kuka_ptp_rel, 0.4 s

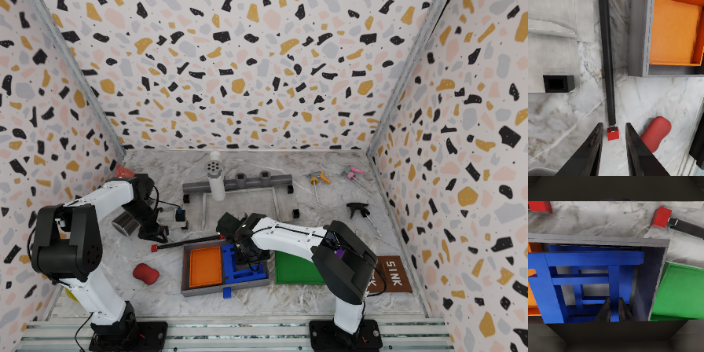R joints 55 104 70 -53 7 45, 207 -38 55, 14 -1 -99, 18 -98 3, 12. L joints 1 104 68 -63 17 83, 282 259 65, -14 -29 -95, -98 -13 18, 28. Camera -128 -58 873, 64 -2 -77, -1 -100 1

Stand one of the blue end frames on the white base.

R: PTP_REL {A1 0.12, A2 -0.06, A3 2.24, A4 -2.46, A5 0.17, A6 0.11}
R: GRIP(0.0)
L: GRIP(28.0)
